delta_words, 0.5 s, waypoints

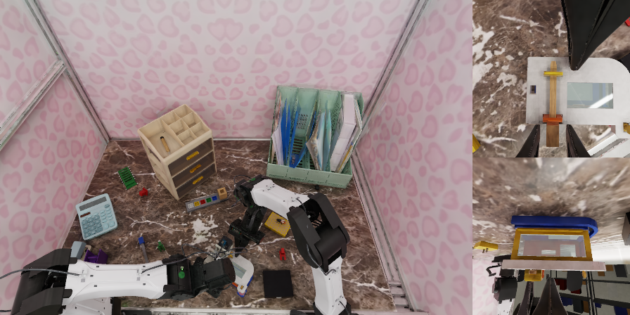R -3 825 289, -37 74 -57, 84 1 -54, 0. L -64 826 233, 27 87 40, 84 -1 -54, 29. Camera 912, -1 77 63, 100 1 0

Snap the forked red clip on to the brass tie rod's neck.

R right 33 up 29 away 12 tipaway 8 ccw 6 tipright 2 L left 5 up 11 near 6 tipaway 0 open 1
